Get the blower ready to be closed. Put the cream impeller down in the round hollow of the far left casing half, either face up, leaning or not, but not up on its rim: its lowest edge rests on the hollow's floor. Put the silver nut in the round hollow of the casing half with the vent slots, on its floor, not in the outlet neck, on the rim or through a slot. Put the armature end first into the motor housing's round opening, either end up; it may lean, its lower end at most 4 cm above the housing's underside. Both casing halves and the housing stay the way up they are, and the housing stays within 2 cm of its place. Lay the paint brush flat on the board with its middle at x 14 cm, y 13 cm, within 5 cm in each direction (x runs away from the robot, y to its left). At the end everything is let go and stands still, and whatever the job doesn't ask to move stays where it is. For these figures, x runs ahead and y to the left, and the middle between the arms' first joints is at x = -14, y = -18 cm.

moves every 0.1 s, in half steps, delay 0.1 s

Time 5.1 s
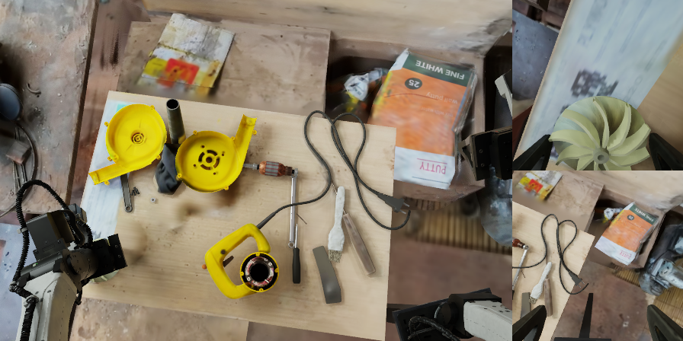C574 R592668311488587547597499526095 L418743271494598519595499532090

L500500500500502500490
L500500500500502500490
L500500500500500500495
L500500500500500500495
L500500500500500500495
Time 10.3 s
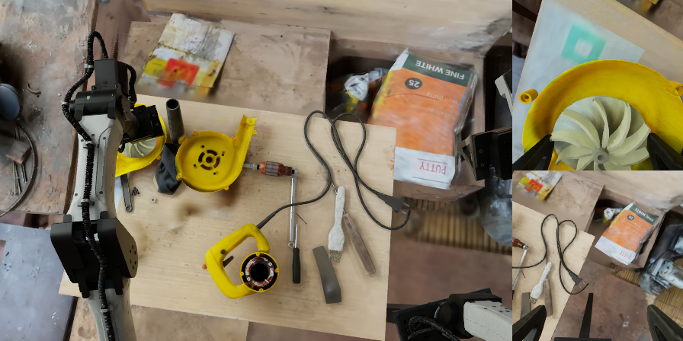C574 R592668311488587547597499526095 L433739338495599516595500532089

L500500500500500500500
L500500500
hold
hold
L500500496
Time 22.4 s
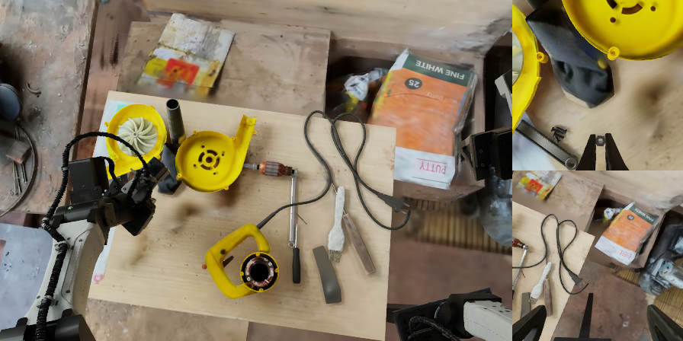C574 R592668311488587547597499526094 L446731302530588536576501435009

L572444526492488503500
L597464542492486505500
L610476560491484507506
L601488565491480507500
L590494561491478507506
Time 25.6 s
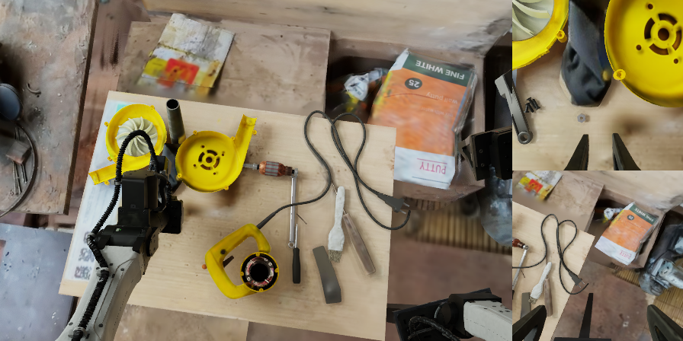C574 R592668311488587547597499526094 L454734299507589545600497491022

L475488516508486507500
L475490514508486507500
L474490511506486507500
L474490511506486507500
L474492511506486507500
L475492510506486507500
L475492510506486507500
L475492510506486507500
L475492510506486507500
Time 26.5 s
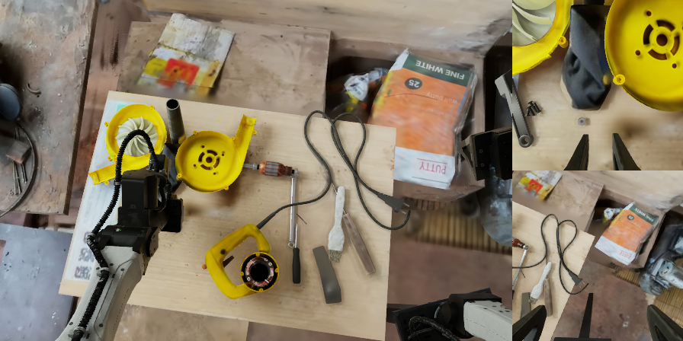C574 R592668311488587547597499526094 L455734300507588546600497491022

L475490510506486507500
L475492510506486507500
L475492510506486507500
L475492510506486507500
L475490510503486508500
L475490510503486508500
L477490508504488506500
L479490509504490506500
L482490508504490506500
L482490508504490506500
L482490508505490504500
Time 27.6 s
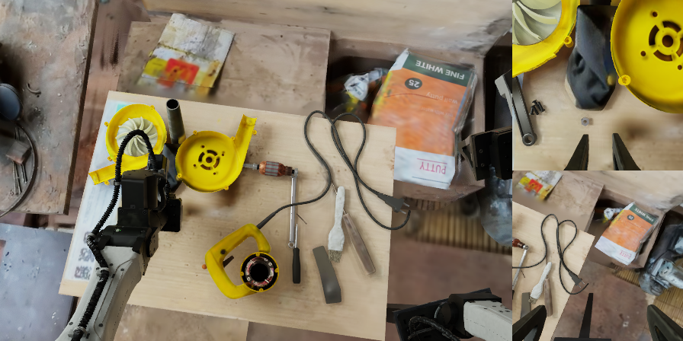C574 R592668311488587547597499526094 L453734300505588547600498493022

L484490509505492504500
L484490509505492504500
L481496510505490504500
L480502514505490504500
L480504512505490504500
L480508512502490505500
L480510512502490505500
L480506512503490503500
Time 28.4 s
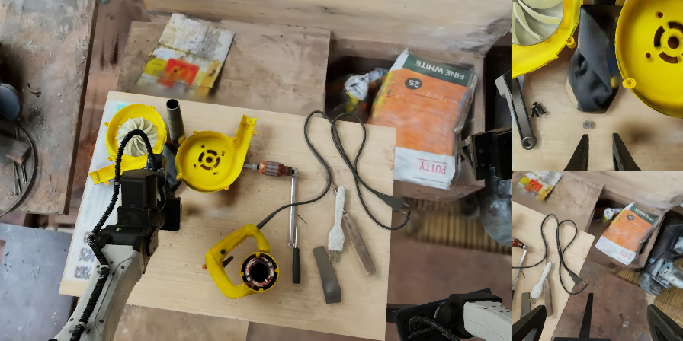C574 R592668311488587547597499526094 L453736301505588546600498494022

L478506513505490504500
L477506515505490504500
L480506514505490504500
L482506512503490503500
L484504513505492504500
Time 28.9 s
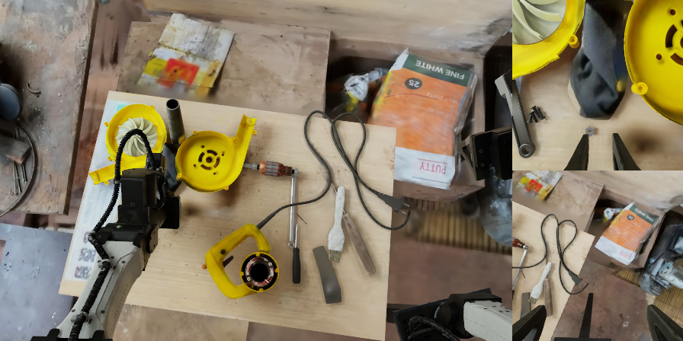C574 R592668311488587547597499526094 L452738302504588547600498495022

L483506515505492504500
L483506515505492504500
L484506513502492505500
L483504511502492505500
L484502509502492505500
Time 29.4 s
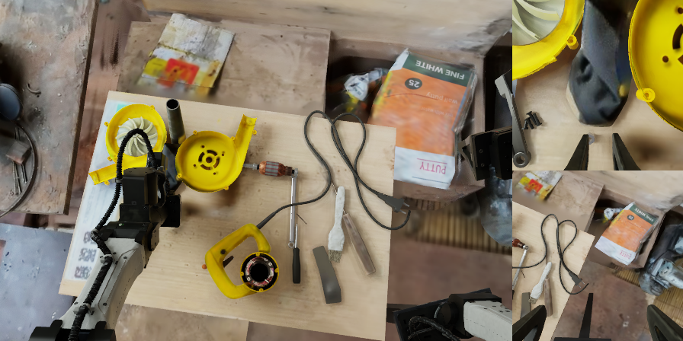C574 R592668311488587547597499526094 L452740303504589546600498495022

L485500511505492504500
L485500511505492504500
L484502509505492504500
L484502507502492505500
L484500507502492505500
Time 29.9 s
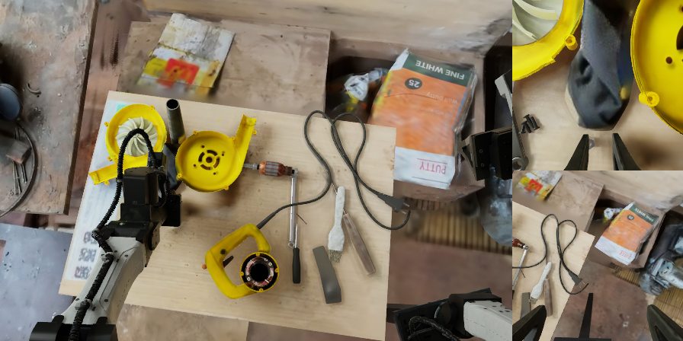C574 R592668311488587547597499526094 L452741304504588547600498495022

L484498507502492505500
L484496507505492504500
L484496507505492504500
L484496507505492504500
L484494507502492505500
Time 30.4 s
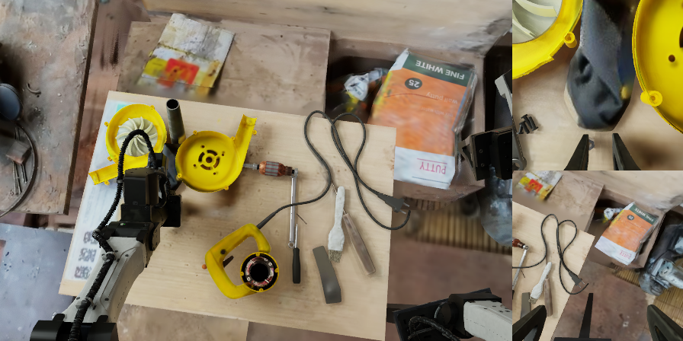C574 R592668311488587547597499526094 L452742304504588547600498495022

L484494507502492505500
L484494507502492505500
L484494507502492505500
L484494507502492505500
L484494507502492505500
L486494508503492503500
L489494506503494503500
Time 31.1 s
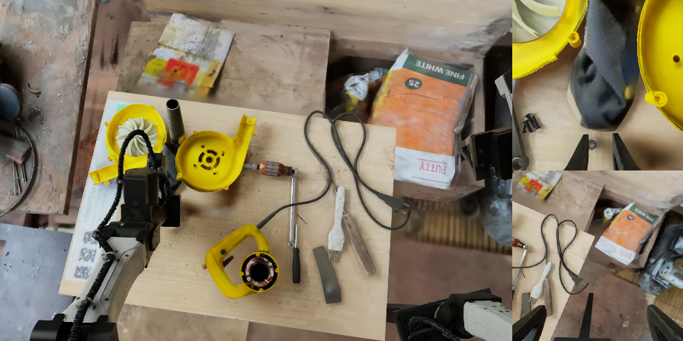C574 R592668311488587547597499526094 L451742304502588547600499497023

L493494506
L495494507
L497494507
L498494506
L498494506
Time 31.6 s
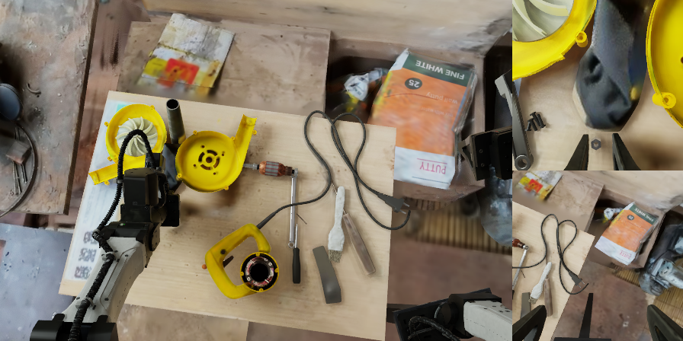C574 R592668311488587547597499526094 L450742304500588547600500499023

L498494506
L498494506
L498494506
L498494506
L498494506
L500496506
L500496504
L500496504
L500496504
L501496503
L501496503
L501496503
L501496503
L501496503
L501496503
L501496503
L501496503
L501496503
L501498503
L501496503
hold
L501496503
L501498503
L501498503
hold
L498498499
L498500495
L496504494
L495506492
L495510490
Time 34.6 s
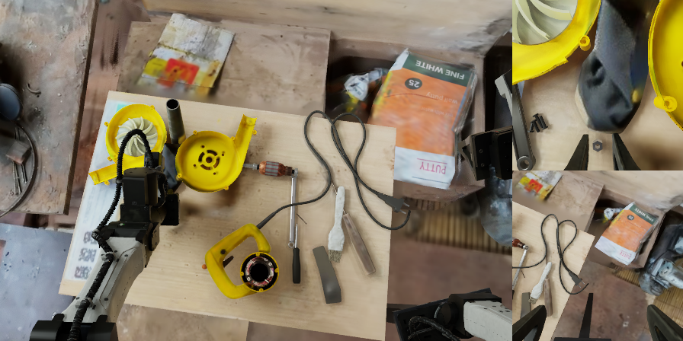C574 R592668311488587547597499526094 L450741305500587549600500499023

L496514488
L499518485
L499522485
L498522482
L498520482
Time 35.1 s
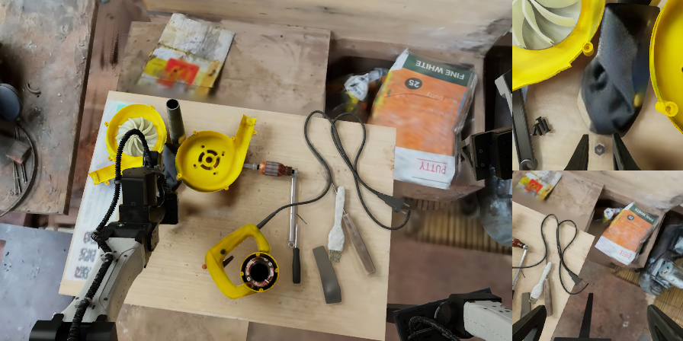C574 R592668311488587547597499526094 L449741305500586550600500499023

L499522480494502500500
L499522480494502500500
L499522480494502500500
L499522480494502500500
L499522480494502500500
L499522480494502500500
L500518483494502500500
L502512490
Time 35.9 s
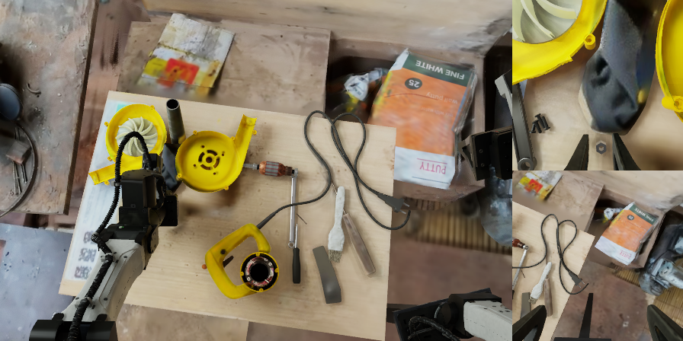C574 R592668311488587547597499526094 L449743304500587549600500500023

L503506497
L503506497
L503506497
L503506497
L503506497
L503506497
L503506497
L503504497
L501502496
hold
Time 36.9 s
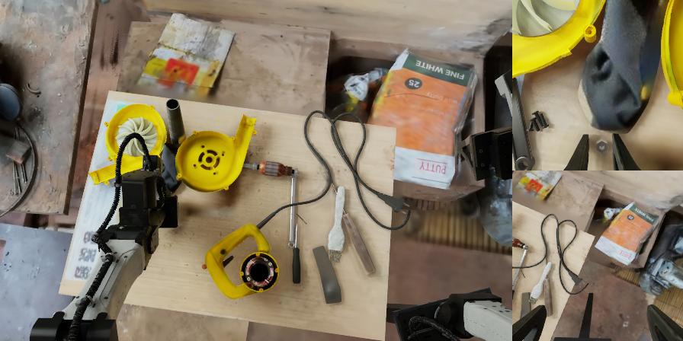C574 R592668311488587547597499526094 L449743303500587548600500500023

hold
hold
hold
L502500494
L503498493
L503502493
L500500500
hold
hold
hold
L501498496
L502494494
L503494493
L502494488
L502496488
L502498488
L502500488
L502502488
L502502488
L502502488
L500500500500500500500
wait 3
L501494498496500499500
L500488494492502499500
L501486492492502499500
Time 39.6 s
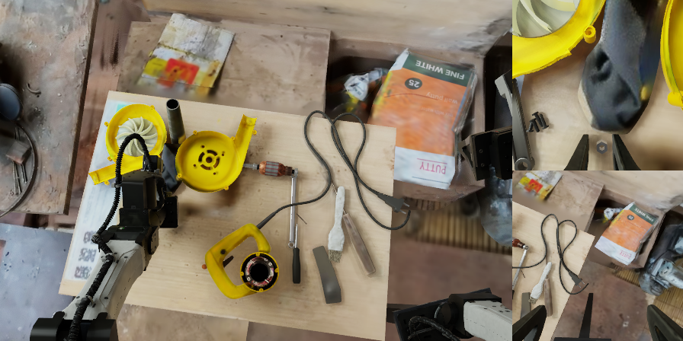C574 R592668311488587547597499526094 L449743303500587549600501500023

L502484488492502499500
L502484488
L503484486
L502484488
L504484491
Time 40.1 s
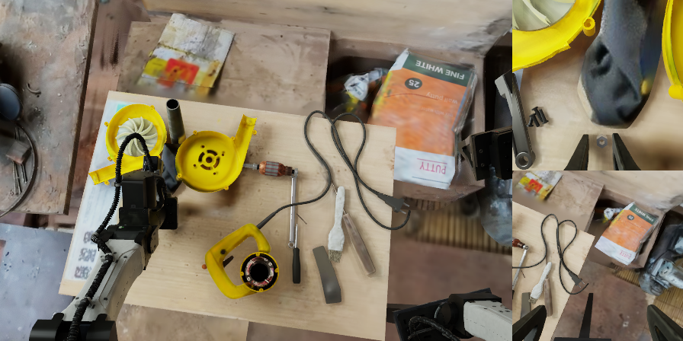C574 R592668311488587547597499526094 L449743302500589546600501499023

L503484493
L502484494
L502484494
L504484495
L502484494
L502484494
L502484494
L502484494
L502484494
L503484499
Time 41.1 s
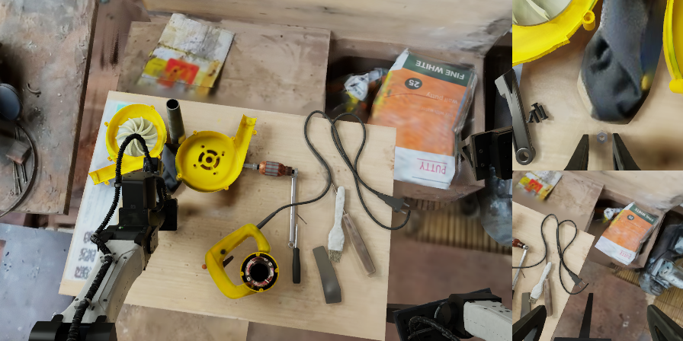C574 R592668311488587547597499526094 L449743300500590544600501499023

L503484503
L503488508
L503490510
L503490510
L502490511
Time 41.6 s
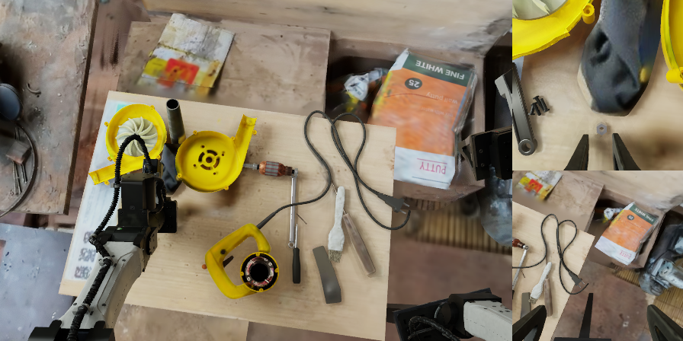C574 R592668311488587547597499526094 L449743300500590544600501499023

L502490511
L502490511
L502490511
L502490511
L502490511
L502490511
L500490511
L500492511
L500492511
L500496511
L501498513
L501502515
L501504515
L500506517
L500508517
L501510515
